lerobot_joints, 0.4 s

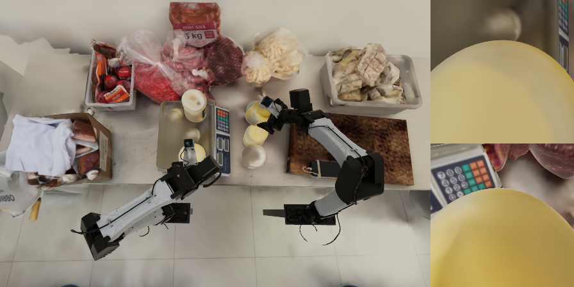R joints 15 103 71 -25 -30 -39, 406 -114 126, 34 61 -72, 89 -46 3, 94. L joints -55 63 53 -65 -26 -58, 182 181 163, 49 6 -87, 11 -99 -1, 94. Camera 16 89 954, 30 1 -95, 1 -100 -1
{"right_j1.pos": 15.1, "right_j2.pos": 102.6, "right_j3.pos": 71.2, "right_j4.pos": -24.6, "right_j5.pos": -29.5, "right_j6.pos": -39.3, "right_grip.pos": 100, "left_j1.pos": -54.9, "left_j2.pos": 62.7, "left_j3.pos": 53.0, "left_j4.pos": -65.2, "left_j5.pos": -26.0, "left_j6.pos": -57.7, "left_grip.pos": 99}

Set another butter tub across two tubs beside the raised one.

{"right_j1.pos": 9.6, "right_j2.pos": 93.6, "right_j3.pos": 67.4, "right_j4.pos": -37.8, "right_j5.pos": -34.7, "right_j6.pos": -46.0, "right_grip.pos": 100, "left_j1.pos": -54.9, "left_j2.pos": 62.7, "left_j3.pos": 53.0, "left_j4.pos": -65.2, "left_j5.pos": -26.0, "left_j6.pos": -57.7, "left_grip.pos": 83}
